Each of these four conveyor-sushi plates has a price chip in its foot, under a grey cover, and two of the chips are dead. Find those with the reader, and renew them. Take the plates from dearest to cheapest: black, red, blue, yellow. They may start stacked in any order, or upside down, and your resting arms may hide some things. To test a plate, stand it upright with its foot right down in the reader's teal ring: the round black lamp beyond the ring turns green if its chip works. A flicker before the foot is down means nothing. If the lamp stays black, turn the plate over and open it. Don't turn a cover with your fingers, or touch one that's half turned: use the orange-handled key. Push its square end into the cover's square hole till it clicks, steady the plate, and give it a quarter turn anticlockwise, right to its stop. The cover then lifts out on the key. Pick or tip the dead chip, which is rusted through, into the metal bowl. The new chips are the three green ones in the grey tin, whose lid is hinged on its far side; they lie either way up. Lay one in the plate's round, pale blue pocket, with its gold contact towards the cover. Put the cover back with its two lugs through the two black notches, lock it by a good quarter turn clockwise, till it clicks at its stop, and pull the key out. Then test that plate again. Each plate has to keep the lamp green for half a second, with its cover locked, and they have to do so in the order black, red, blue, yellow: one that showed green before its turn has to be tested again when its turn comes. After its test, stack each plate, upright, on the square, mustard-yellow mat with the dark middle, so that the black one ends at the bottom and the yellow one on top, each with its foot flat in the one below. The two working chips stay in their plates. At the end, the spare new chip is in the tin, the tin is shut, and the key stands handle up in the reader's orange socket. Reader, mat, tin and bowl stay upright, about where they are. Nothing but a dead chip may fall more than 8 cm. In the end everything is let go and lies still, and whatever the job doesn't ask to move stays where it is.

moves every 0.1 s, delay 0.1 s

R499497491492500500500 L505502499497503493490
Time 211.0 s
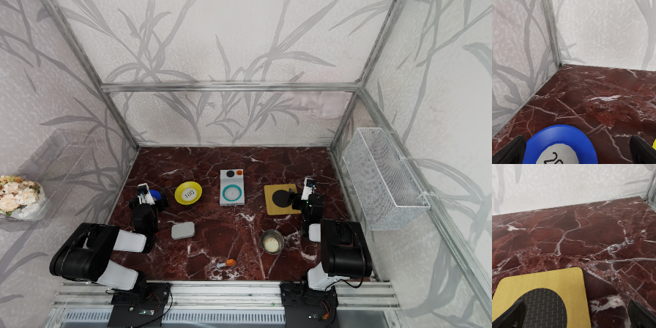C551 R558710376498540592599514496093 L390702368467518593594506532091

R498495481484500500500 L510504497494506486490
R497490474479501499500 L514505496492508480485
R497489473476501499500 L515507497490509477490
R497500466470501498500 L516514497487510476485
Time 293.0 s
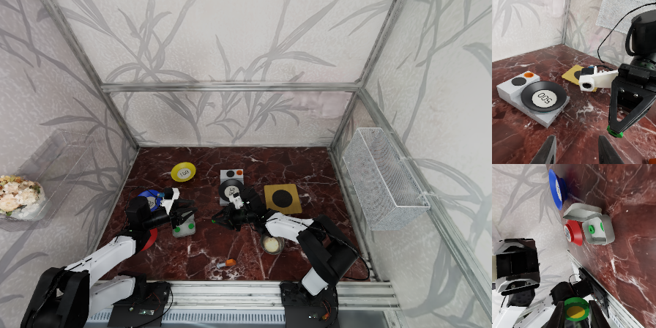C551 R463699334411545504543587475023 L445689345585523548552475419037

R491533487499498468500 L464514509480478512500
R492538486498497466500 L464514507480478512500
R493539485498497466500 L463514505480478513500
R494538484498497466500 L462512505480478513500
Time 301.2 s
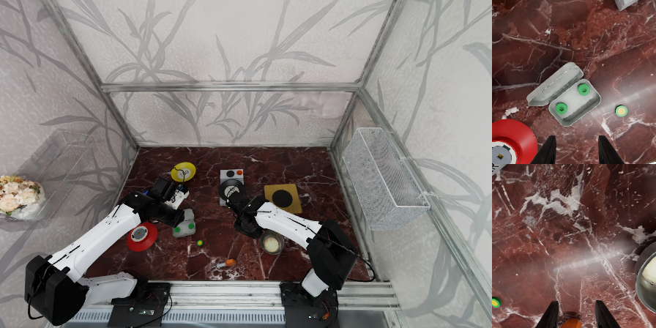C551 R501712330490598514589515457035 L431700336513596524589500453037

R534489514510514505500 L521508481494510505500
R543490514510516505500 L526508479493512506500
R535490512509513504500 L520507483494510505500
R534491512510513503500 L518507483494509505500
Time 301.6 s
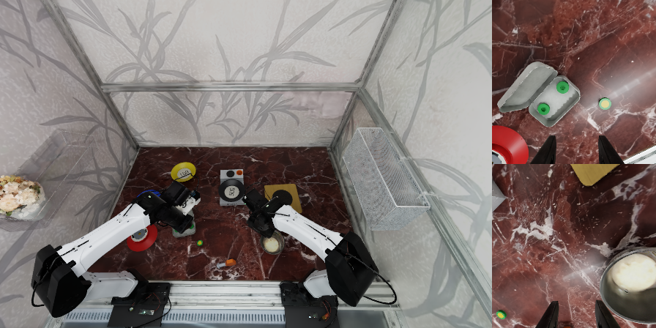C551 R513709332489597521581521446035 L439702331512598518581500442037

R536492512510513503500 L519508482494510506500
R544492513510515503500 L524509479493512506500
R536491512510512502500 L519508481494510506500
R534491512510510501500 L518507482494509506500
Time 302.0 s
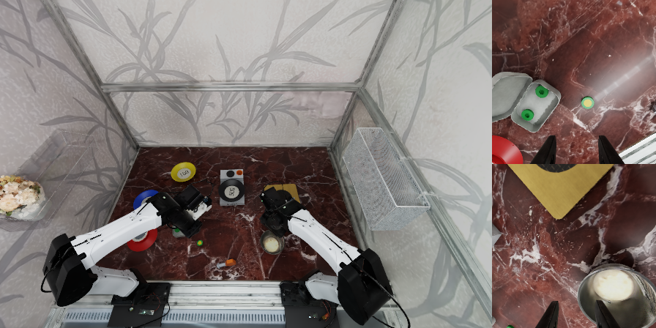C551 R526707335490595529571527435035 L448704326510599511573501431037

R536492511510510501500 L519507481494510506500
R543492512511513501500 L523509478493512507500
R534492510510510501500 L517508480494510506500
R532492510510509501500 L517508480494510507500
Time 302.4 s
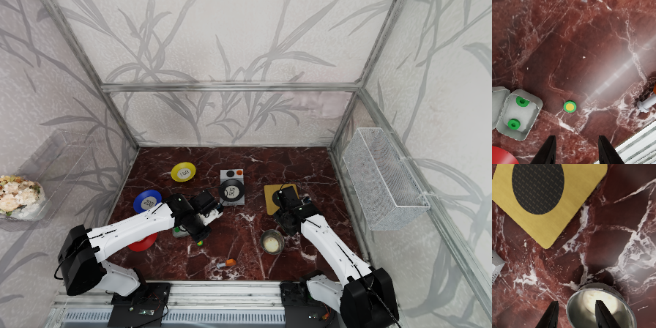C551 R537706337494593535562531428035 L456706323506600507565501424037

R535493511510510501500 L519508479494512507500
R542492512510512501500 L524509477494514509500
R528492510509507501500 L515508480494511508500
R521493510509505501500 L516509479494512509500
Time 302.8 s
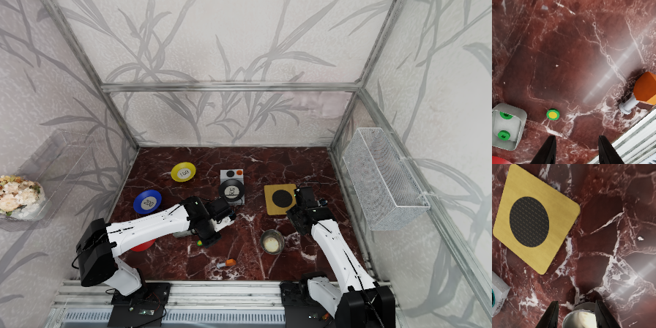C551 R550704339499592540551535421035 L465708318502600503555501416037

R519494509509504501500 L519509476494515510500
R520494508509505501500 L520509476494515510500
R513494507508503501500 L520510474494516511500
R503494506507500500500 L515509476494514511500
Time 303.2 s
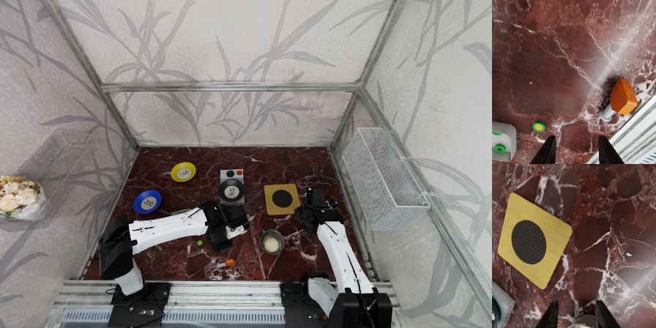C551 R556704340501590543546537420035 L475711312495600499541501409037

R499495506506499500500 L513508479495513511500
R500496505506499500500 L508508480495512510500
R500496505506499500500 L500506484496509509500
R500496505506499500500 L497505486496507509500
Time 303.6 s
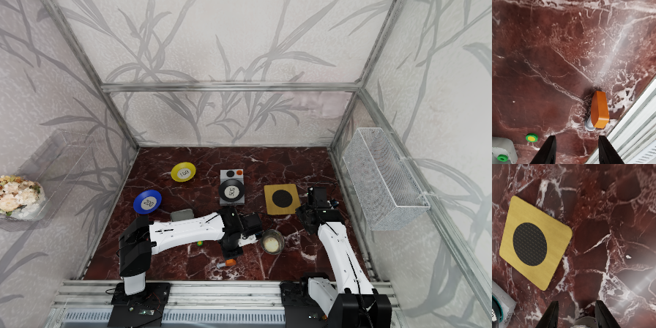C551 R556703340501590544547539421035 L481712309491600498531501405037

R500496504505500500500 L497504487496506508500
R500497503504500500500 L499504487496506508500
R500499502 L498505486496507508500
L497505486496506508500
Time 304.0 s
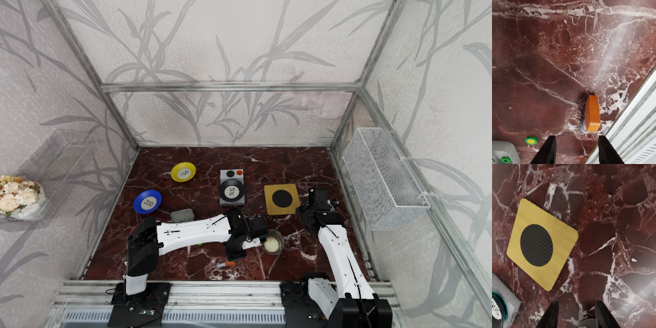C551 R556702341501588548547542422035 L484713308488599497527500404037

L496505486496506508500
L496505486497506508500
L494504488497505507500
L492504490497504507500
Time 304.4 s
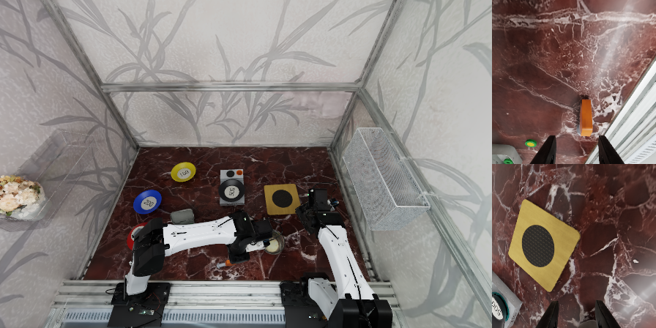C551 R556702341501588548547542423035 L486713306487599497523500403037

L490503492497502506500
L490503492497502506500
L490504492498502506500
L490503492498502506500
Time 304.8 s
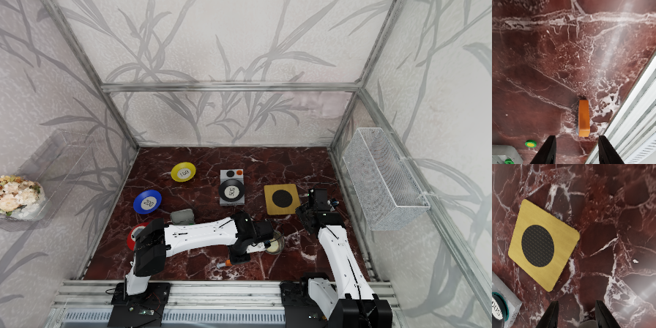C551 R556703341501588548547542423035 L486713306486599496522500403037

L491503493498501505500
L493503495498501504500
L495502497
L497502498
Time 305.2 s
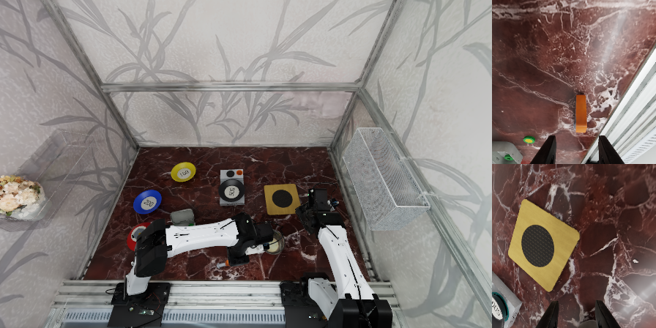C551 R556703341501588548547542423035 L484714304482598495521499402037

L498501499
L499501499
hold
L496510497
L492519495500502500500
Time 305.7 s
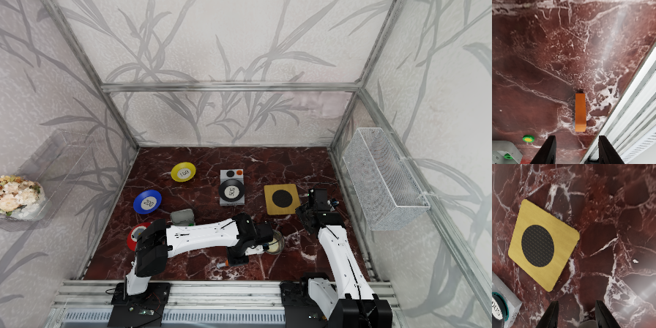C551 R556703341501588548547542423035 L483714304480598494521499402037

L493521496
L500515498501502496500
L508509502502501493500
L509507503503501493500
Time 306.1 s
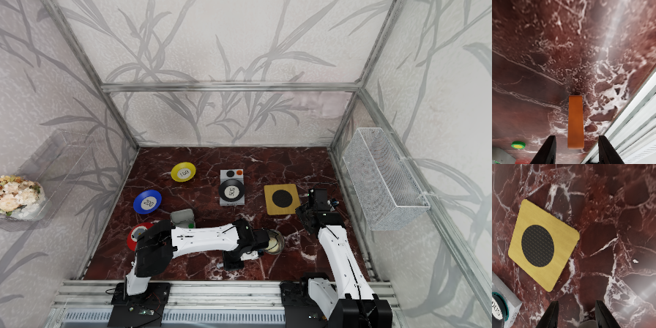C551 R556703341501588548547542423035 L478723302476597493520498402037

L508506503503500494500
L507506503502500494500
L506506503502500494500
L505507503502500495500
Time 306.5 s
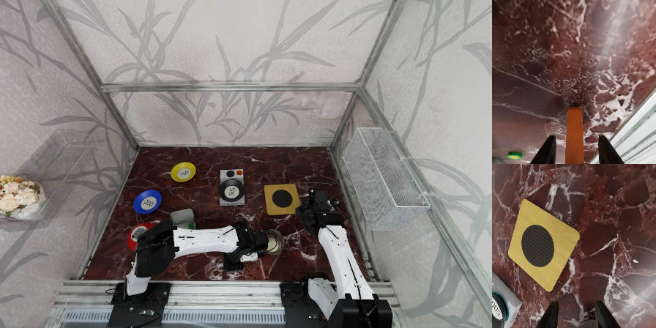C551 R556703341501588548547542423035 L478726302477597493519498402037

L506503503502500495500
L508500504502500495500
L508498504502500495500
L507497504502500496500
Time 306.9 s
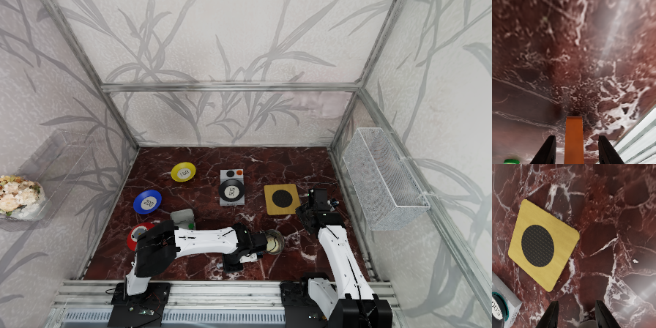C551 R556703341501588548547542423035 L478727302478597494519498402037

L506497503502500496500
L505497503502500496500
L504497503502500497495
L503496502501500497495
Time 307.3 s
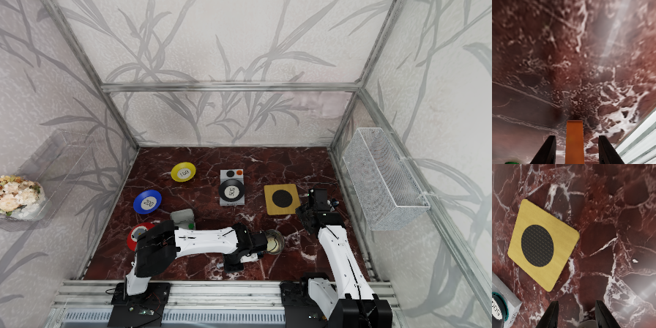C551 R556703341501588548547542423035 L479728302479598494519498402035

L503495502501500498490
L502495502501500498490
L501496502501500499490
L501497501501500499490
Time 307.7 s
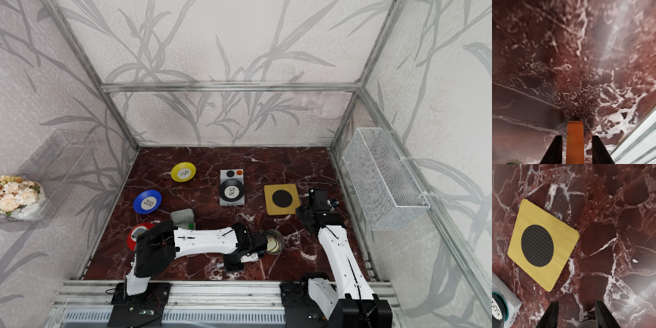C551 R556703341501588548547542423035 L480727302481598495519498402022

L500499500500500500490
L500500500500500500491
L500500500500500500493
L500500500500500500494
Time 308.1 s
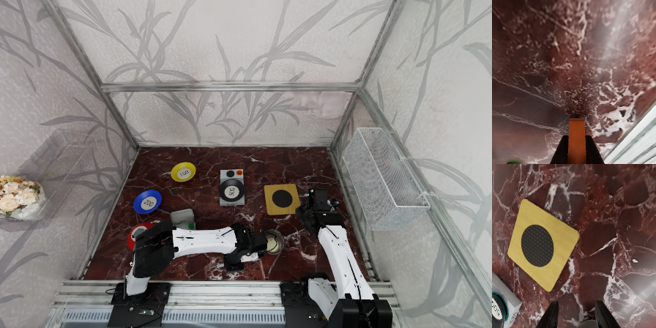C551 R556703341501588548547542423035 L480727302481598495519498402012

L500500500500500500495
L500500500500500500495
L500500500500500500505
hold
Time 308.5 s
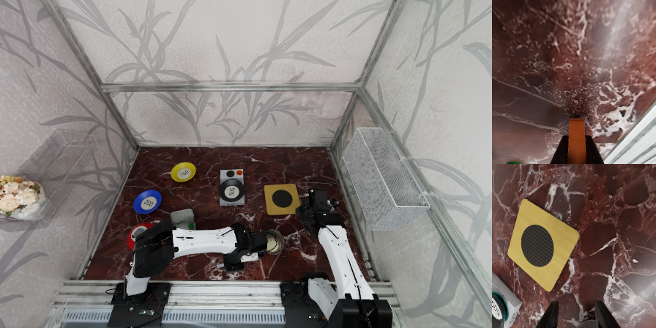C551 R556703341501588548547542423035 L480727302481598495519498402012

L500492500
L500484500
L500476500
L500470500
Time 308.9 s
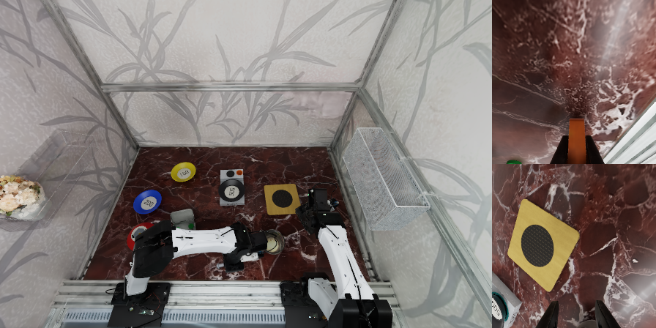C551 R556703341501588548547542423035 L480725302481598495519498402012

L499477500
L497486499
L496494499
L497496499
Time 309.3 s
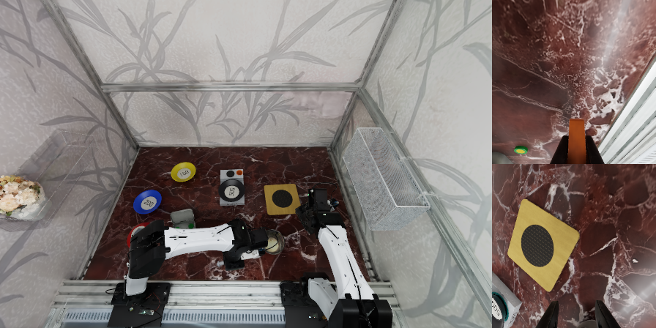C551 R556703341501588548547542423035 L480720302482598495519499402012

L498497500
L499497500
L500497500
hold
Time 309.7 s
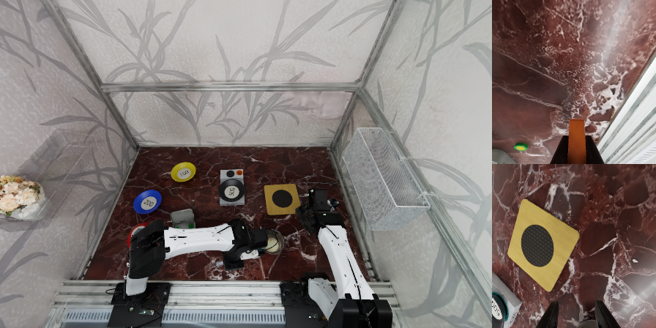C551 R556703341501588548547542423035 L480719302482598495519498402012

hold
hold
L499502500
L500502500
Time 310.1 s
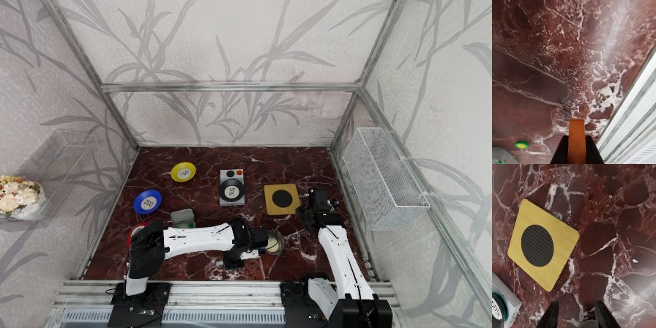C551 R556703341501588548547542423035 L480718302481598495519498402012

hold
L500502500
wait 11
L499495512497499495490
L497488524495499490490
L496481535493498486490
L495474539492498482490
